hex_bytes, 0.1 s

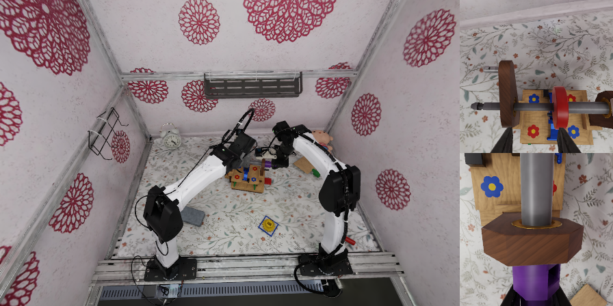R 202 729 535, -16 98 13, 17 -10 98, 25. L 31 647 528, 12 71 69, 99 0 -17, 38. Camera 891, -1 77 64, 100 1 0

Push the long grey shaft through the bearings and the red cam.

8117F88038038057F78608008008008008008009B4
